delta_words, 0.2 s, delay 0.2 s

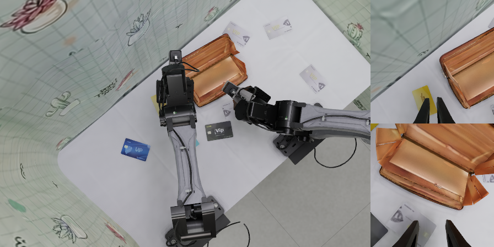R 165 1203 193, -37 80 47, 57 -21 80, 38. L -40 1127 226, -9 84 53, 100 9 3, 11. Camera 1280, 0 100 9, 100 0 0

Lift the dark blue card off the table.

R left 17 up 18 near 37 tipaway 8 ccw 37 tipright 23 open 34 L left 80 down 64 near 116 tipnear 27 cw 8 tipleft 7 open 49
